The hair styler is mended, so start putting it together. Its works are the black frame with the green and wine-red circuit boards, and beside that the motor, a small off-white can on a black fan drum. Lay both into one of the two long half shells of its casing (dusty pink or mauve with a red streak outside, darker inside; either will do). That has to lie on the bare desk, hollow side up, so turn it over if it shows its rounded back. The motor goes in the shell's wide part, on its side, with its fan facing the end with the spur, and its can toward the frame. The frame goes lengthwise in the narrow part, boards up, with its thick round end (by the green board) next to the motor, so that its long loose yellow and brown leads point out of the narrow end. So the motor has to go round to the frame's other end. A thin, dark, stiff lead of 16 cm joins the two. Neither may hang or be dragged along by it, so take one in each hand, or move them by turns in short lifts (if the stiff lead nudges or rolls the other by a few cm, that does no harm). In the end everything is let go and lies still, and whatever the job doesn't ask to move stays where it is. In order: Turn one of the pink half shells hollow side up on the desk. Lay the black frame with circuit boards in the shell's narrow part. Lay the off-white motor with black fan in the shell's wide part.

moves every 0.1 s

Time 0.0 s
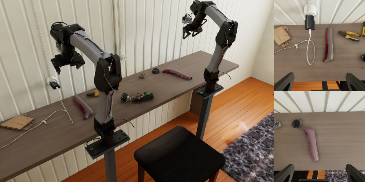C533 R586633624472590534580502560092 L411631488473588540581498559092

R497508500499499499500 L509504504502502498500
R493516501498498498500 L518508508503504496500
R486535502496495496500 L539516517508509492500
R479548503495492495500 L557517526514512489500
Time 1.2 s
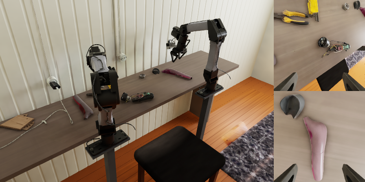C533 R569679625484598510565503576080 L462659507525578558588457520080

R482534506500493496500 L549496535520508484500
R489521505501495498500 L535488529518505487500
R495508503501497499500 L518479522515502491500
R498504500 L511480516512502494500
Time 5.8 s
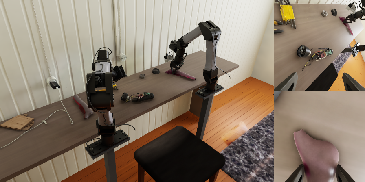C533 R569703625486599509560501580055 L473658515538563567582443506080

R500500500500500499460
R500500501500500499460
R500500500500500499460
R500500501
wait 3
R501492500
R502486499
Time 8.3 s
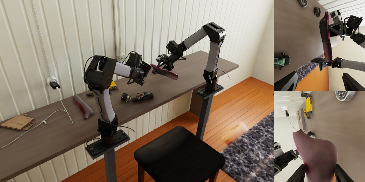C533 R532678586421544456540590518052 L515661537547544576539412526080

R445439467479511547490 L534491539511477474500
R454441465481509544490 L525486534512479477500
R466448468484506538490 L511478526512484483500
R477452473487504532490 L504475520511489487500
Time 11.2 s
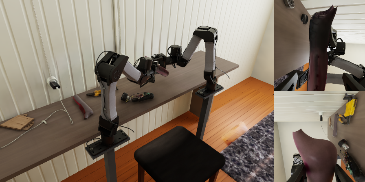C533 R519663576408500460501600498051 L524658548537524590513403521080

L509508521501502502500
L512508527502502503500
L513506533503502503500
L512502534504502502500
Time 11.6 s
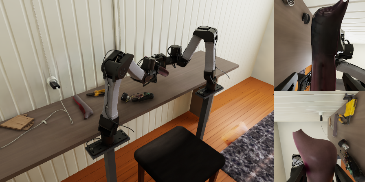C533 R519663576408500460501600498051 L528663556537527589515404523080

L511499530504502501500
L510499526503502500500
L505498516503502500500
L502498508
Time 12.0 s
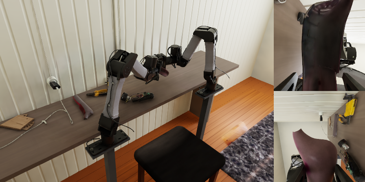C533 R519663576408500460501600498051 L532664564538525589515403521080

L498498503
L498497502
L498497502
L498497502
L498498502
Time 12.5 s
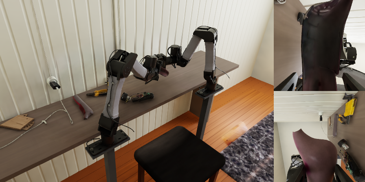C533 R519663576408501460502600498051 L531664564538525589516403521080

L499497501
hold
hold
hold
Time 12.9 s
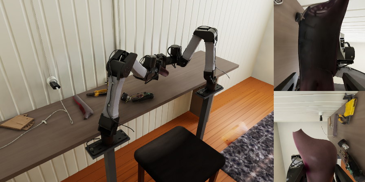C533 R519663576408501460501600498051 L531663564539524589516403519080

hold
L500502500
L500503500
L500502500
L500502500
L500502500
L500502500
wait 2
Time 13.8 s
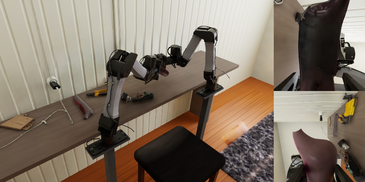C533 R519663576408501460501600498051 L531663564539524589516403519080

hold
hold
L500501499500499500460
L500501499500499500460
L500501499500499500460
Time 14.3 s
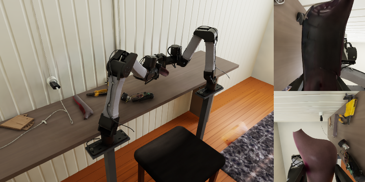C533 R519663576408500460501600498051 L531664564539525589516403520045

L500497499501500499460
L500497499500500499460
L500497499500500499460
L500497499
L500498499
L500497499
L500498499
L500498499
L500498500
L500498500
L500498500
L500498500
L500498499
L500498499
L500498500
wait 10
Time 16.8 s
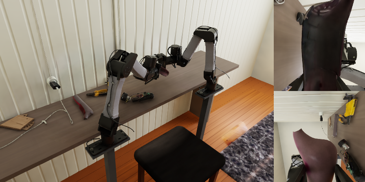C533 R519663576408500460501600498051 L531664564539525589516403520045

R500500500500500500529
R500500500500500500529
R500500500500500500525
hold
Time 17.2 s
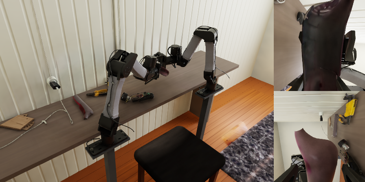C533 R519663576408500460501600498079 L531664564539525589515403521045

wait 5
R507501503
R513501506
R528501511 L499498496
R542498516 L497497493
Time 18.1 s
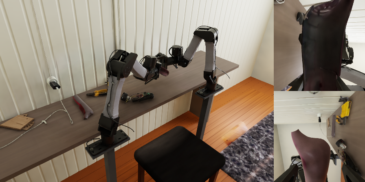C533 R523666580407502463504600496079 L531663564539524589515403520045

R548493515503495500492 L494496486
R547489511506491500492 L492499480
R537491504512481494500 L493505484497502504490
R529498500516473487500 L496509490494504507490
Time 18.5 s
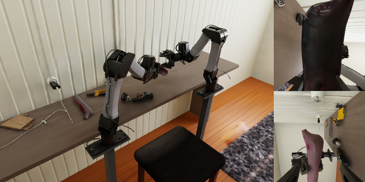C533 R534662588408506461504600506072 L529660560539524589516403519045

R523499497520467483500 L499518496487508515490
R526501496524463479500 L501527497481512522490
R533499497529460477500 L501527500478514526490
R538496497534455476500 L499530499477515529490
